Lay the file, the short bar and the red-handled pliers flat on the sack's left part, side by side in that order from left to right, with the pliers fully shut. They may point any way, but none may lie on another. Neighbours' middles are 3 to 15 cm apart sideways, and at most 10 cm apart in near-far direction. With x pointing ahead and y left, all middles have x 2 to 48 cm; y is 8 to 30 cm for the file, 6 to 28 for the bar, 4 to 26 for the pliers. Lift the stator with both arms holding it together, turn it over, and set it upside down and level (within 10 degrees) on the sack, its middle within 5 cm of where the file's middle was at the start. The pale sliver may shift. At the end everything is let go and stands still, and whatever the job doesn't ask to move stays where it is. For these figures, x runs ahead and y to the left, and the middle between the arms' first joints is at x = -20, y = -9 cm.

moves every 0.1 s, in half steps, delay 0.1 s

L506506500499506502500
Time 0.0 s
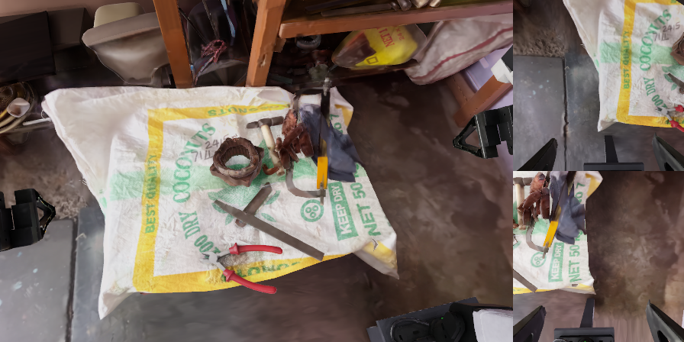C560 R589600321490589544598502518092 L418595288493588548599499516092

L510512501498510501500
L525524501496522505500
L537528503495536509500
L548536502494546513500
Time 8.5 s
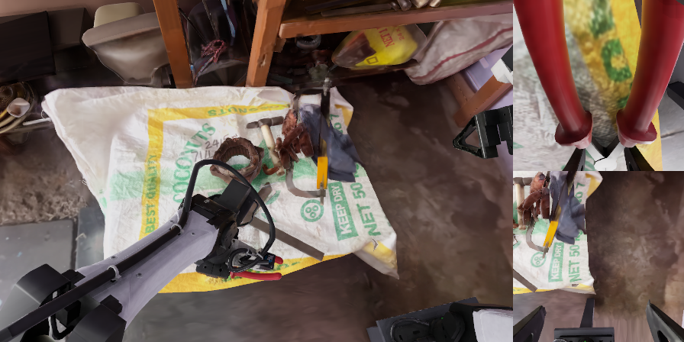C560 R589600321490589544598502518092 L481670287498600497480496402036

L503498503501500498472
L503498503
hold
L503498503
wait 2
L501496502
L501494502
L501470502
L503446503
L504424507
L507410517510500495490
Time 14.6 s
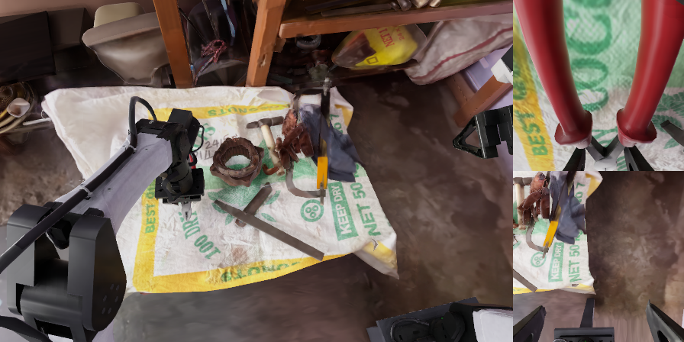C560 R589600321490589544598502518092 L458662324497600501599503512035

L481548494492496506490
L481546492491496508490
L481542488491496508490
L483540489491496508490
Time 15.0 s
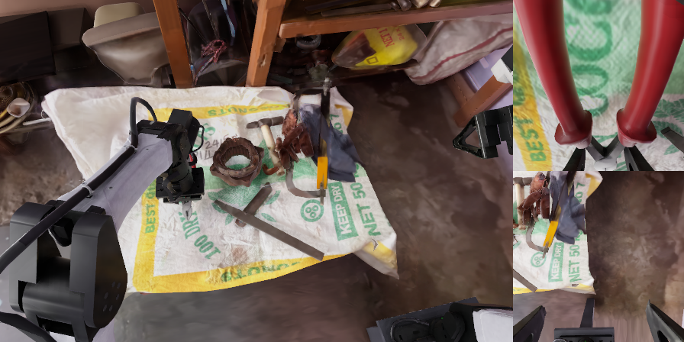C560 R589600321490589544598502518092 L458663325497600502599503512035

L483540489491496508490
L483540489491496508490
L483536487492496506490
L487524488494496505490
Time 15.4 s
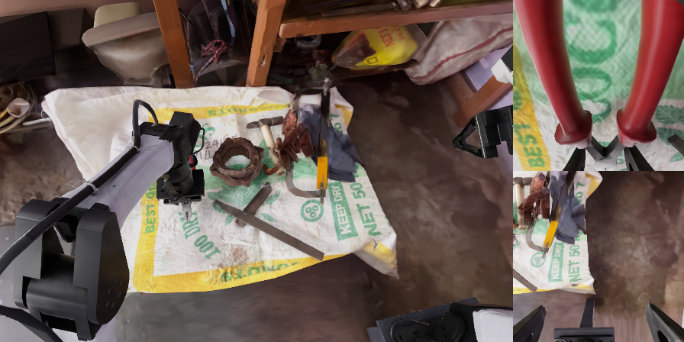C560 R589600321490589544598502518092 L457666324495600500599505513035

L493510496
hold
hold
L500500500500500500508
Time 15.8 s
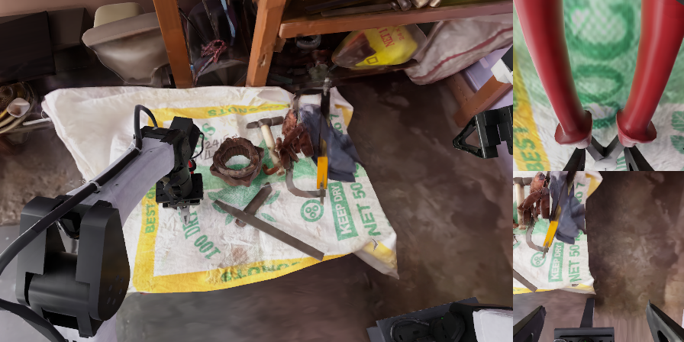C560 R589600321490589544598502518092 L456668323494600498599507514035

hold
hold
hold
hold
L500498500500502500518
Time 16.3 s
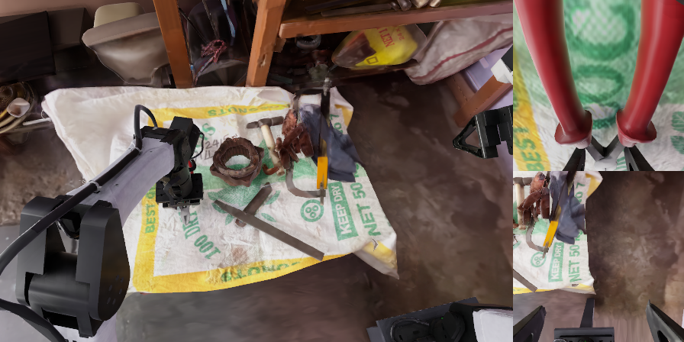C560 R589600321490589544598502518092 L456668323494600498599507514036

L500498500500502500518
L498482499500500500510
L501466498
L508444500
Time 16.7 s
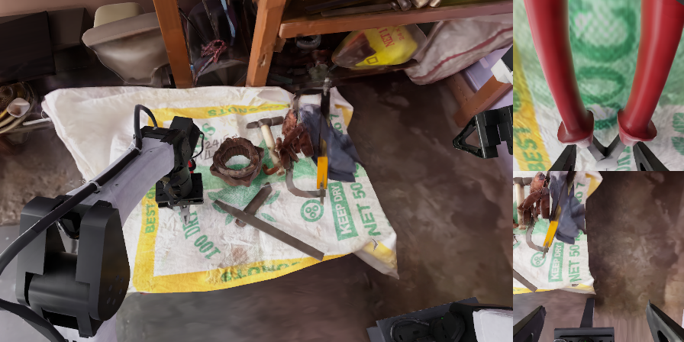C560 R589600321490589544598502518092 L456668323493600498599508514053

L515420507505496497500
L535420508509486497500
L555426504512476495500
L577440494512464493500
